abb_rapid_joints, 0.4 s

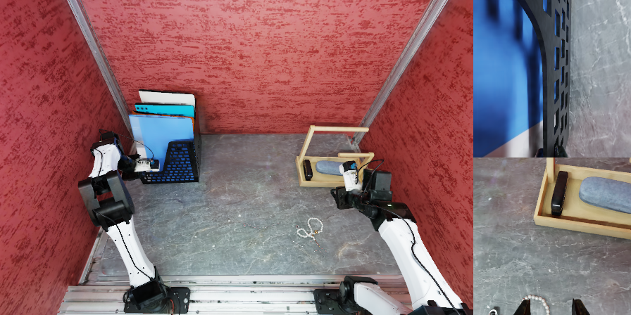R joints -4 61 51 -37 -10 -10, 308 -300 196, 68 12 -73, 17 -99 -1, 31. L joints 26 128 109 -62 20 110, 452 449 83, 27 -24 -93, -96 -7 -26, 8. Camera -110 66 895, 63 -1 -78, 0 -100 2
T_ROB_R: MoveAbsJ [-4.0,60.5,50.7,-37.3,-10.3,-9.8], vmax, fine, tool0;
T_ROB_R: g_MoveTo 30.6;
T_ROB_L: MoveAbsJ [25.5,127.7,109.3,-62.4,19.7,110.5], vmax, fine, tool0;
T_ROB_L: g_MoveTo 7.6;

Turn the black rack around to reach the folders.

T_ROB_R: g_MoveTo 29.3;
T_ROB_L: MoveAbsJ [23.6,120.0,97.9,-54.9,17.0,96.7], vmax, fine, tool0;
T_ROB_L: g_MoveTo 0.0;
